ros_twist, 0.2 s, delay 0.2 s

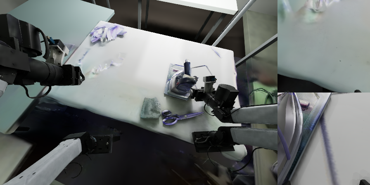R 284 -310 13, 79 3 -61, 2 -100 -2, 77. L 258 329 214, 41 0 -91, 1 -100 0, 70. Camera 38 78 562, 39 -3 -92, -4 -100 2

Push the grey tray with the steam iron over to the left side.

right_twist: {linear: {x: 0.018, y: -0.047, z: 0.004}, angular: {x: 0.03, y: 0.00, z: 0.08}}
right_gripper: {position: 0.080}
left_twist: {linear: {x: 0.000, y: 0.000, z: 0.000}, angular: {x: 0.00, y: 0.00, z: 0.00}}
left_gripper: {position: 0.070}
